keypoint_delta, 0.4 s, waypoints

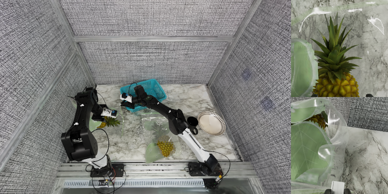R -182 756 543, -93 35 -4, -9 -12 99, 14. L -269 710 401, 20 98 8, -14 11 -98, 51. Camera 887, 0 78 63, 100 0 0

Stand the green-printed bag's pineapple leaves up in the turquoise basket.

R499500500500499503501501495 L509560458504499590490461566
